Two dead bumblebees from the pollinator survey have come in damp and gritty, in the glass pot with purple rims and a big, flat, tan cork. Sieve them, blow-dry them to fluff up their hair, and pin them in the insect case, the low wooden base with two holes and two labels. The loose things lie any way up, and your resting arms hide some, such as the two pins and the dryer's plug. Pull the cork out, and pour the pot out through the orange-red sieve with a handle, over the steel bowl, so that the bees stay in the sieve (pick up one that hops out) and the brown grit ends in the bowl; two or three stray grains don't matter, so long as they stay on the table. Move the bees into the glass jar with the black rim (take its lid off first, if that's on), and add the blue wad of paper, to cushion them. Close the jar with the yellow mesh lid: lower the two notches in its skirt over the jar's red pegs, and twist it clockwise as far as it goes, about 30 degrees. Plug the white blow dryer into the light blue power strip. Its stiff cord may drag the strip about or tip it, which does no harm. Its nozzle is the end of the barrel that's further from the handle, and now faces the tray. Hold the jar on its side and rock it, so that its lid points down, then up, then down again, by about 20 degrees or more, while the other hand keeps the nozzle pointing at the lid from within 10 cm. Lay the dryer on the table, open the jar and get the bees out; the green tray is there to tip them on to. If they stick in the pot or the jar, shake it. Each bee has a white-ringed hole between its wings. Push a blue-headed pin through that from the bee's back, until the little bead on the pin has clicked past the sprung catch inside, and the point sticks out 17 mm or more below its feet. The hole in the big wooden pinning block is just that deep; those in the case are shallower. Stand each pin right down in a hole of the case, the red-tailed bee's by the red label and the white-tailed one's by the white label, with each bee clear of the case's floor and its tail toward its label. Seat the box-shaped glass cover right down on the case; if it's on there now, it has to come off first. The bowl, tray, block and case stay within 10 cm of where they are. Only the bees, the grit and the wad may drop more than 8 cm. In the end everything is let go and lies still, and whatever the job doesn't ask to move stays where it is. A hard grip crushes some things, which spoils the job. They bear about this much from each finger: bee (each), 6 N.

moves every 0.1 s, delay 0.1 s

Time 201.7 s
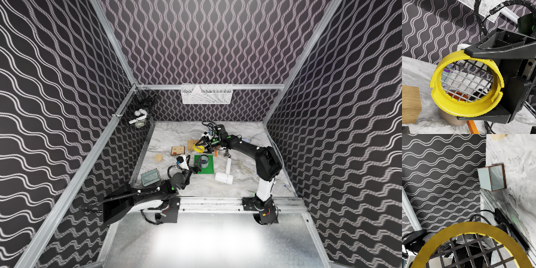C551 R493670356406528479530595492080 L489671342540494592580453463092

hold
hold
hold
hold
hold
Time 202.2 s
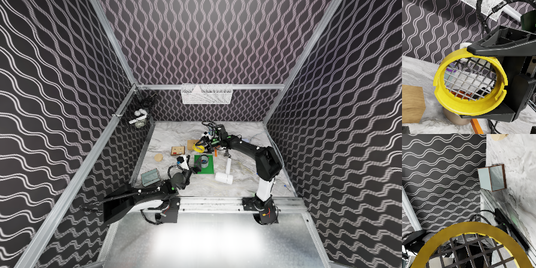C551 R493670356406528479530595492080 L489671342539495592581455463092

hold
hold
hold
hold
hold
hold
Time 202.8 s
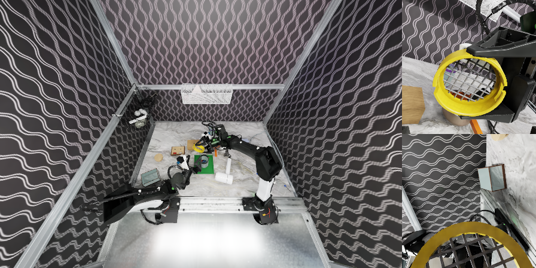C551 R493670356406528479530595492080 L489671342539495592581455463092

R503504498507497502490 L505510499500504507500
R506507496514494503490 L509520498500508514500
R508510495520491504490 L508521498500512520500
R509512494522489504490 L505518498500514523500
R509514493522488503490 L503514497500516524500
R510514494522487503490 L505515495499517526500
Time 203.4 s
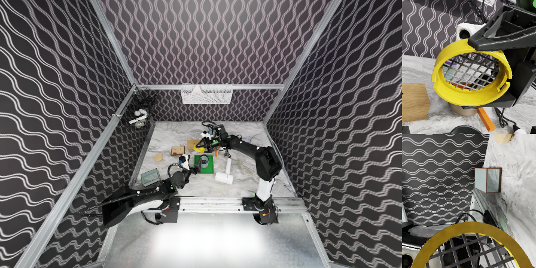C551 R493671355407529478526595514080 L489674343546500589584468457092

R510514495522487504490 L508518495497519528500
R510516495522487504490 L510517495497520528500
R510517494521487503490 L509516494496522526500
R510516494521487503490 L509517493496523525500
R510515495521487503490 L508516492495525523500
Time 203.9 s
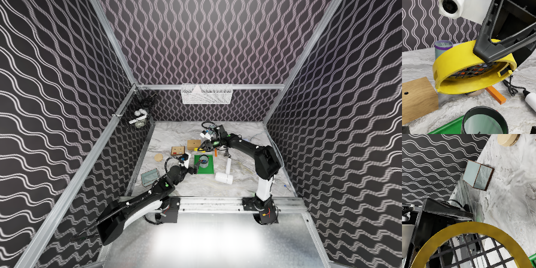C551 R495674354409533474518587546080 L488678343558516580582492443092

R511516495521487503490 L508514491495527521500
R511516495521487503490 L508513491495528518500
R511517495521487503490 L508512490495530515500
R510517495521487503490 L508515489494532512500
R510517496521488503490 L507512490495533508500
